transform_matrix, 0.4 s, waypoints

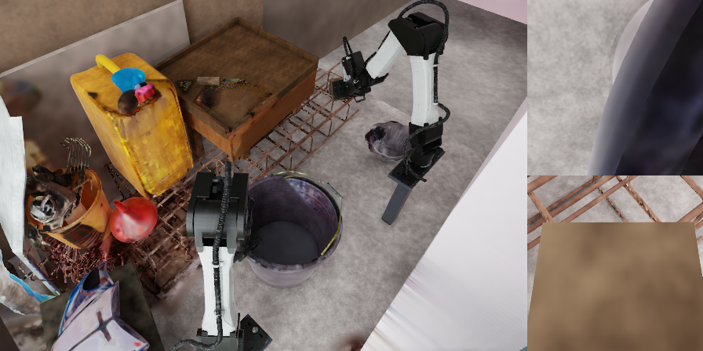R 403 -564 297, 53 -40 -74, -58 -82 3, 71. L 205 155 227, 7 -20 -98, -11 -98 19, 22. Camera -176 461 1188, 44 -44 -78, -71 -71 0
right matrix: 0.617 -0.578 0.535 0.403 -0.414 -0.816 -0.404 -0.564 0.670 0.028 -0.742 0.297; gripper: 0.071
left matrix: 0.991 -0.114 0.074 0.205 -0.098 -0.975 -0.197 0.155 0.095 0.188 -0.978 0.227; gripper: 0.022

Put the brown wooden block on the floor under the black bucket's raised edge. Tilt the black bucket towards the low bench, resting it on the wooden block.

right matrix: 0.686 -0.383 0.619 0.366 -0.264 -0.923 -0.279 -0.529 0.678 0.029 -0.734 0.323; gripper: 0.050
left matrix: 0.988 -0.134 0.076 0.205 -0.118 -0.976 -0.181 0.158 0.099 0.170 -0.981 0.227; gripper: 0.000
